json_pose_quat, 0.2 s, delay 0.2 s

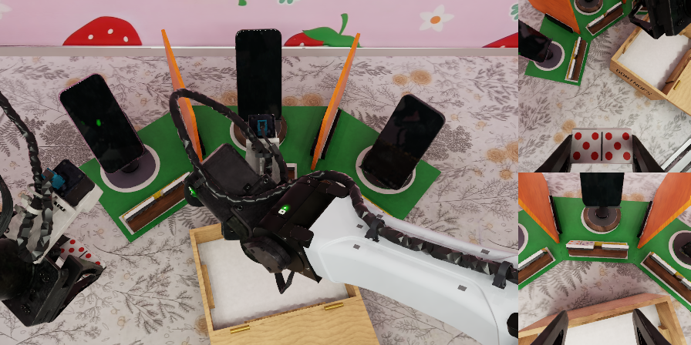R 357 3 132, 66 2 -75, 4 -100 1, 62. L 233 211 215, 44 -37 -82, -64 -77 0, 53. Camera 6 7 759, 53 0 -85, 0 -100 0
{"right": {"position": [0.357, 0.003, 0.132], "rotation": [0.002, -0.935, -0.019, -0.353], "gripper": 0.062}, "left": {"position": [0.233, 0.211, 0.215], "rotation": [0.102, 0.896, -0.327, 0.283], "gripper": 0.053}}

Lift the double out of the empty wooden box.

{"right": {"position": [0.418, 0.031, 0.117], "rotation": [0.014, -0.916, 0.001, -0.402]}, "left": {"position": [0.233, 0.211, 0.214], "rotation": [0.102, 0.896, -0.327, 0.282], "gripper": 0.042}}
